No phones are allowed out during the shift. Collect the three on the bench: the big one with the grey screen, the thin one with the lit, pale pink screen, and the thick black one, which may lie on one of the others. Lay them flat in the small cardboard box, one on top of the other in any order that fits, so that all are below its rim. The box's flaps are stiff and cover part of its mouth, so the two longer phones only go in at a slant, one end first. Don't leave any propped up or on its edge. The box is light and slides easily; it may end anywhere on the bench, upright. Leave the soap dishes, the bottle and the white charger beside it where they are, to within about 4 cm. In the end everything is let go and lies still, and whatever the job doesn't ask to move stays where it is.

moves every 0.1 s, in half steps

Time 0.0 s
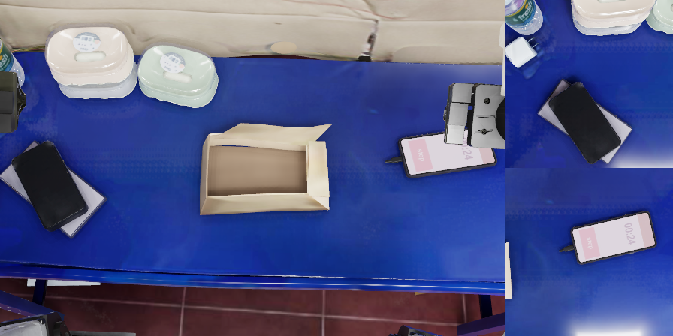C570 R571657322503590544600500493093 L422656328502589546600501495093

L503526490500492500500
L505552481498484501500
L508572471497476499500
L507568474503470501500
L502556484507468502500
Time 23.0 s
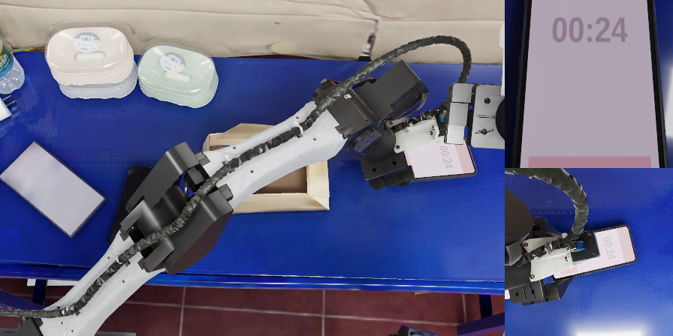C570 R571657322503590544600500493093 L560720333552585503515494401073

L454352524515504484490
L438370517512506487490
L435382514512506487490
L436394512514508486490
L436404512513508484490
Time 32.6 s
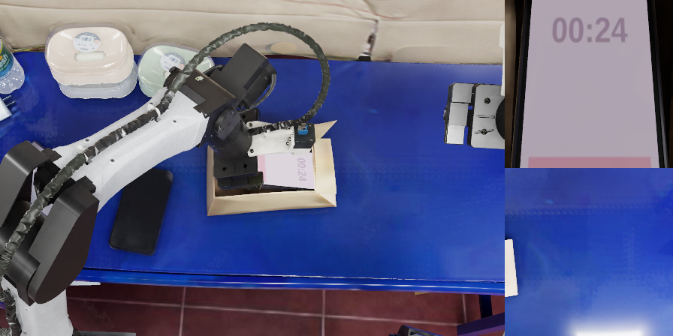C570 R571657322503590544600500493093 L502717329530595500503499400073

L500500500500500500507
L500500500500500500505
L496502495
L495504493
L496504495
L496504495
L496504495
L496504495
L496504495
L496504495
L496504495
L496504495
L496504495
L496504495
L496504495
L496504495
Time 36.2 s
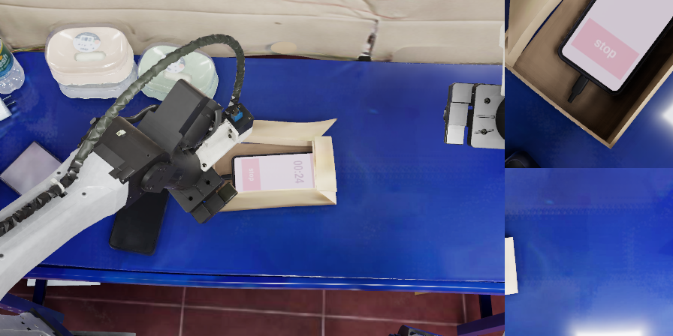C570 R571657322503590544600500493093 L484704320525594525566502425093

L451484517510438498500
L451486517510438498500
L446490510508438499500
L443492509509438501500
L441494508509438501500
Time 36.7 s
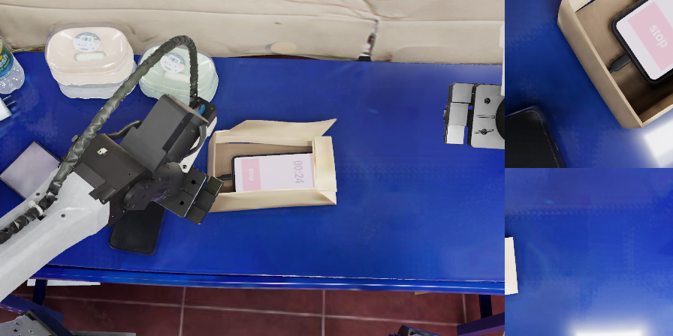C570 R571657322503590544600500493093 L476704319516593532587502451093

L440496506509438501500
L440496506509438501500
L439496504508438503500
L438496505508438503500
L437500503508438503500
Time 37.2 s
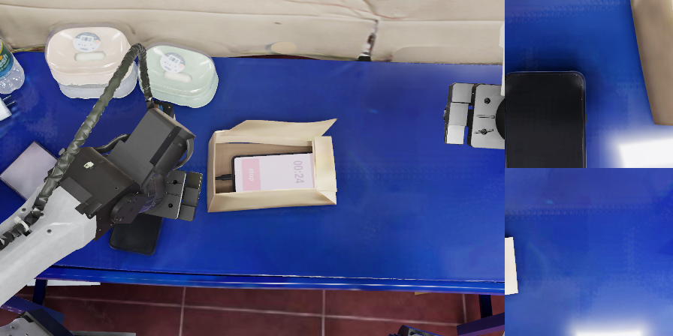C570 R571657322503590544600500493093 L467705317505593535599501483093

L436500501510438503500
L436502501510438503500
L436500501510438505500
L436502501508438505500
L436504501508440505500
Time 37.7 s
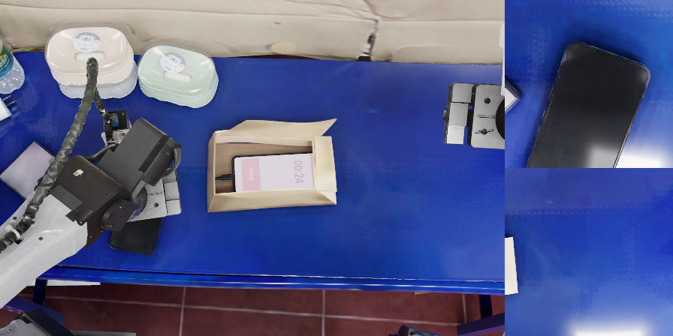C570 R571657322503590544600500493093 L457708314493594535598501518093

L435506499508440505500
L435506497509440507500
L437504496509440507500
L435506497509440507500
L437506496509444507500
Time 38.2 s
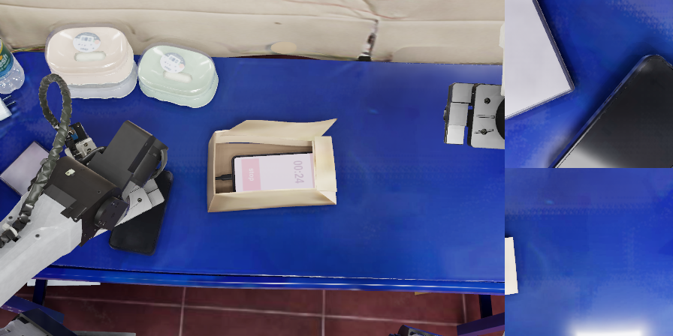C570 R571657322503590544600500493093 L448711312482594530586500551093

L443506496509450507500
L450502498509458507500
L462498502508470510500
L465496503508476510500
L467496502506478510500
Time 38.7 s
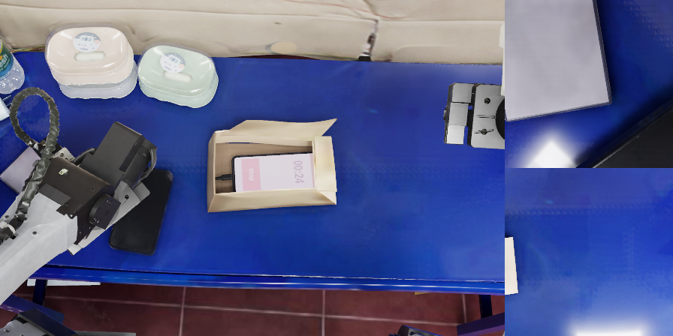C570 R571657322503590544600500493093 L443713311476593527573499568093

L464498501506478510500
L464498501506478510500
L463500499504478511500
L466498500504480511500
L471496503504486511500
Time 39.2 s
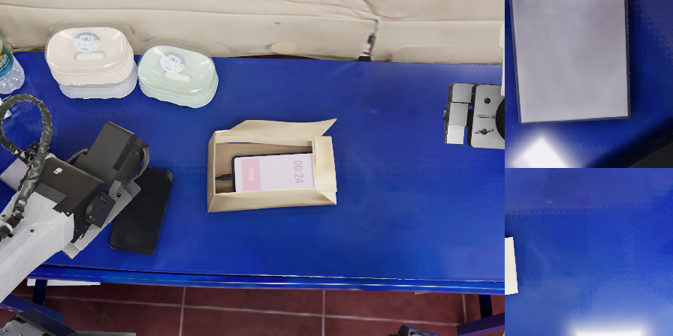C570 R571657322503590544600500493093 L440714310474593525565498576093

L475496501502492512500
L477496502502494512500
L479494502502496512500
L480494503502496512500
L480494503502496512500
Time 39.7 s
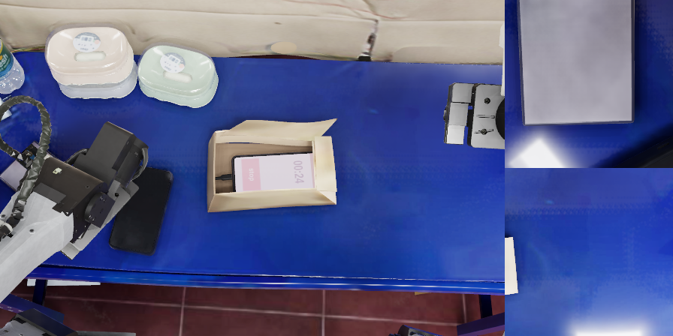C570 R571657322503590544600500493093 L439714310472593525563498577093

L482494503502498510500
L486496503501498508500
L492498501
hold
hold
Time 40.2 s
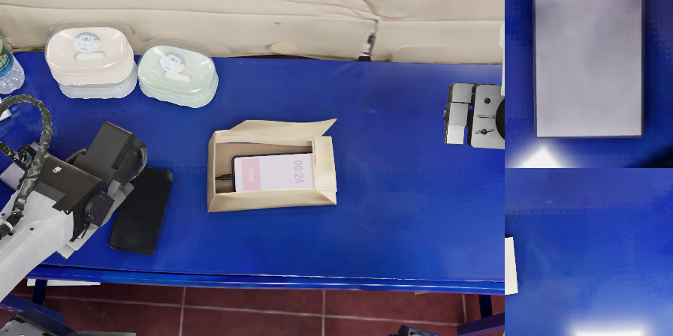C570 R571657322503590544600500493093 L437714310468591525562501578093

hold
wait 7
L493520505
L484540508
L477556513
L480558514
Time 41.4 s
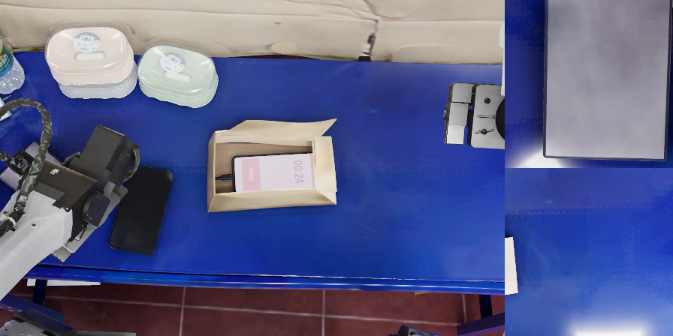C570 R571657322503590544600500493093 L433720310466591522560503580093

L489548521505506496500
L497538525507506495500
L501532525506506493500
L502528523504506494500
L502524516504506494500
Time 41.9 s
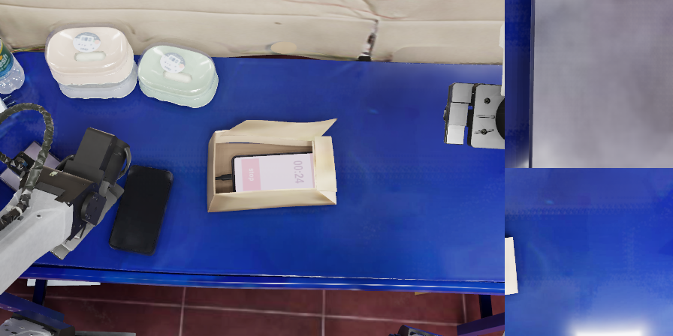C570 R571657322503590544600500493093 L430726313466591523560502580093

L503522514503506497500
L502522512503506497500
L502522512503506497500
L500522511503504497500
L502516506
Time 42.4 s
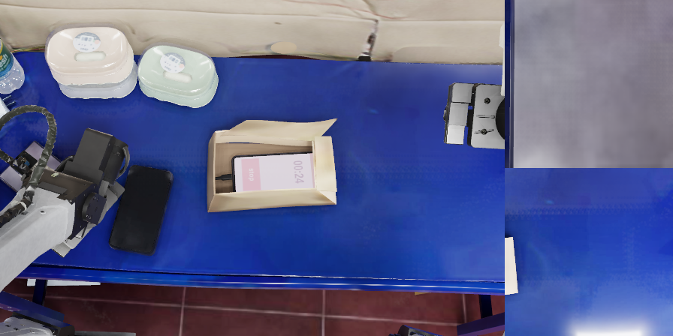C570 R571657322503590544600500493093 L430729314467591524561501580093

L504512505
L503508503
L503506503
L503506501
L503506501
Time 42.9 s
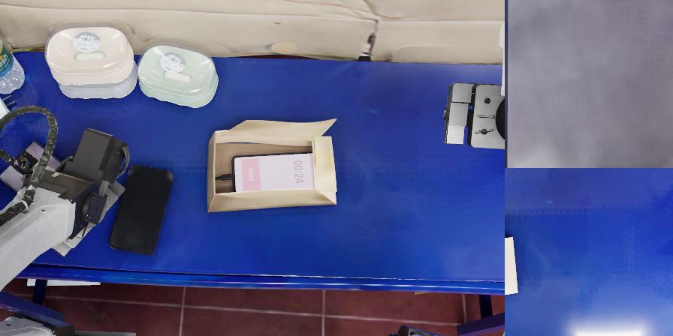C570 R571657322503590544600500493093 L430730315467591525561501579093

L502506499
L503504501
hold
hold
hold
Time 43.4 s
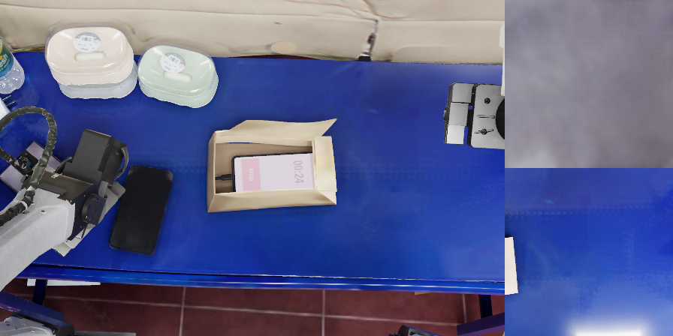C570 R571657322503590544600500493093 L430730315468591525562500579093

hold
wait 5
L501502497497500499460
L501502497499500498460
L501502497497500499460
L501502497497500499460
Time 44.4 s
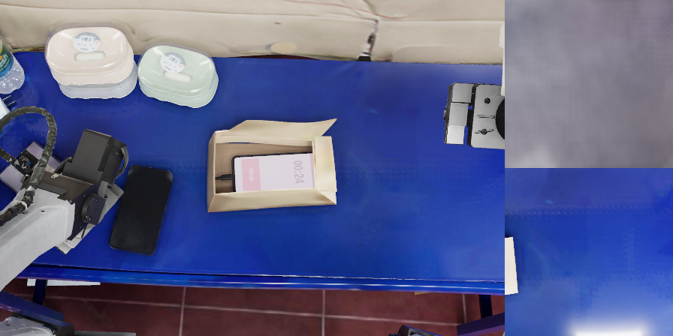C570 R571657322503590544600500493093 L430730315468591525562500578084

L501502497497500499460
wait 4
L503470501500510500490
L505438502499522498490
L512404504499536498490
L515378511504546499490
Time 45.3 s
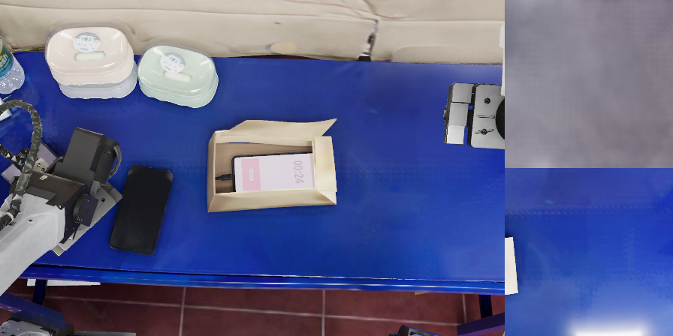C570 R571657322503590544600500493093 L432724313474593525570501571084

L517384521506550500490
L517402517503552501490
L520428512498554501490
L522436513499556498490
L526438518503556497490
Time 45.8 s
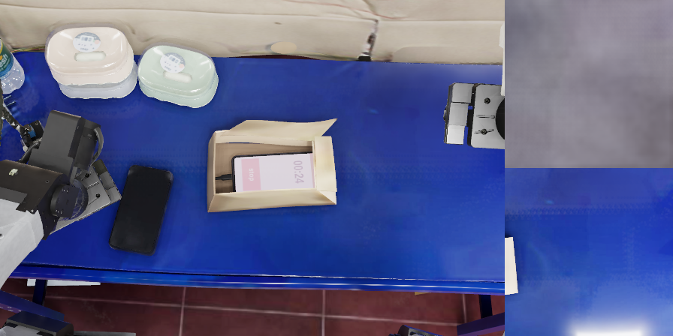C570 R571657322503590544600500493093 L436713314486595527589500546084

L529436525509556495490
L532438528509556495490
L533440530510556494490
L535442529510556494490
L536444531508556493490
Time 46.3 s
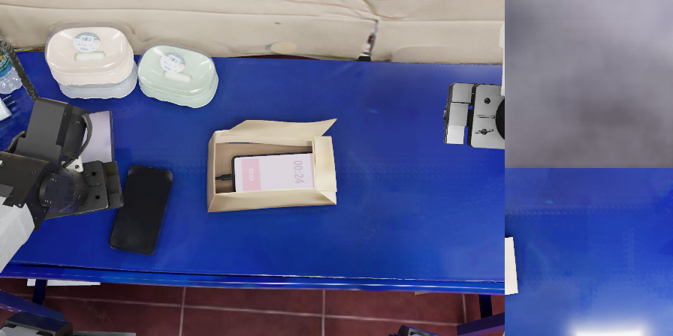C570 R571657322503590544600500493093 L441707315501597526599495514084

L535448529506556493490
L535448529506556493490
L537448529506558493490
L536448527506558493490
L536450527506556493490
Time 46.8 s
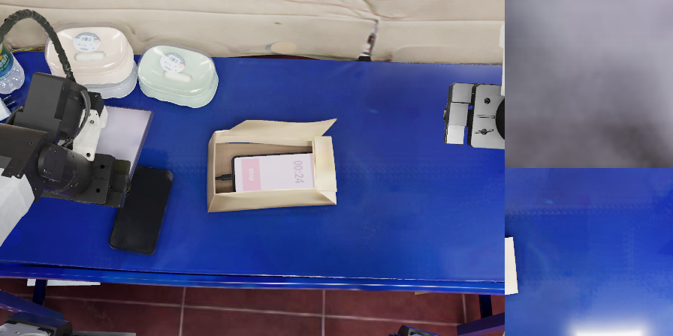C570 R571657322503590544600500493093 L446703317512598518598491481084

L535450525506556493490
L536452522506556493490
L536454522504556494490
L538456520504558494490
L537460518502558493490
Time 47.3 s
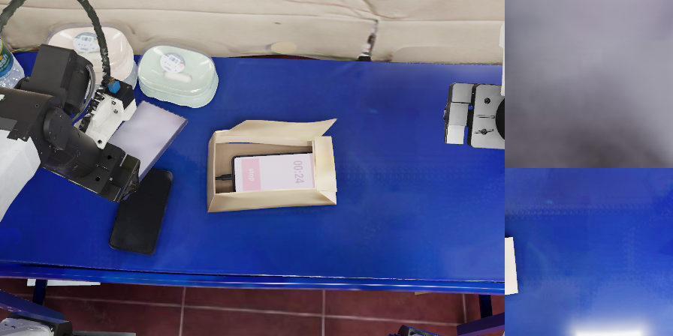C570 R571657322503590544600500493093 L451700319519598508587487452084

L538462515502558493490
L539462513500558494490
L540464510500558494490
L540466508498558494490
L538470505499558496490
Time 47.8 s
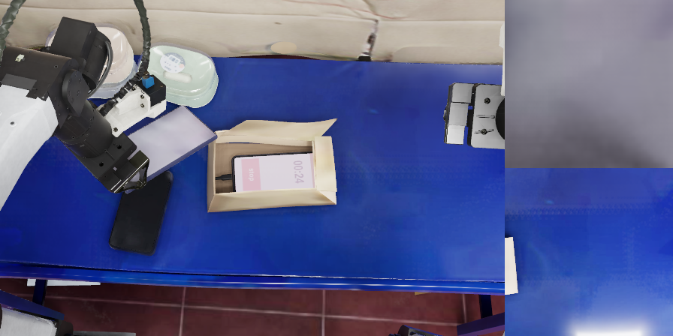C570 R571657322503590544600500493093 L456698322520598496566484427084

L537472503497558497490
L535474502495556498490
L533474502495556498490
L530478501496552500490
L527478498496550500490
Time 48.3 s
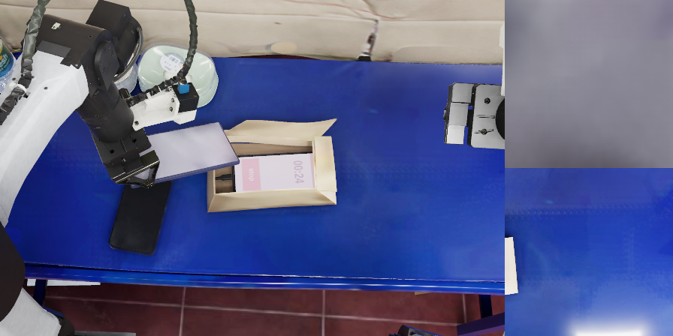C570 R571657322503590544600500493093 L461698324516597484539479410084

L520478497496540501490
L518480495497540503490
L516482496496540506490
L516482496495536504490
L511482496499526503490
